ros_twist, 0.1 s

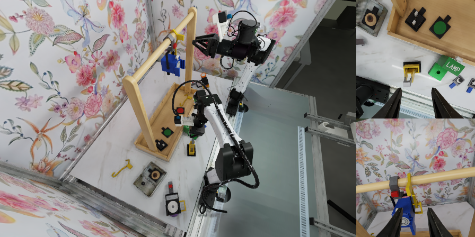R 255 -83 545, 100 1 5, 2 -98 -19, 40. L 180 124 188, 26 12 -96, 32 -95 -4, 49. Camera 92 508 883, 22 -52 -83, -92 -38 -1

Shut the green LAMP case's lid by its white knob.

right_twist: {linear: {x: 0.019, y: -0.108, z: 0.018}, angular: {x: 0.12, y: -0.02, z: -0.14}}
right_gripper: {position: 0.045}
left_twist: {linear: {x: 0.075, y: -0.112, z: -0.013}, angular: {x: 0.04, y: 0.32, z: -0.42}}
left_gripper: {position: 0.050}
